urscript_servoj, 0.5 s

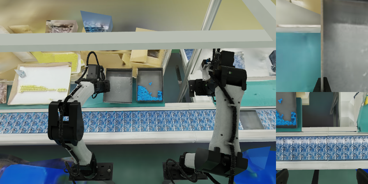R joints -14 78 97 -84 -5 -12, 273 -281 284, 44 -1 -90, -1 -100 1, 94. L joints -3 99 70 -26 5 -5, 438 191 93, 55 -12 -83, -3 -99 13, 2. Camera -134 -6 866, 57 0 -82, -1 -100 -1
servoj([-0.2437, 1.3541, 1.6981, -1.4715, -0.0939, -0.2162]) # right
rq_move(0) # right
servoj([-0.0560, 1.7350, 1.2133, -0.4607, 0.0908, -0.0904]) # left
rq_move(249) # left

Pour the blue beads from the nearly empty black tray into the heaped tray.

servoj([-0.0587, 1.7247, 1.1953, -0.4132, 0.1202, -0.0941]) # left
rq_move(255) # left
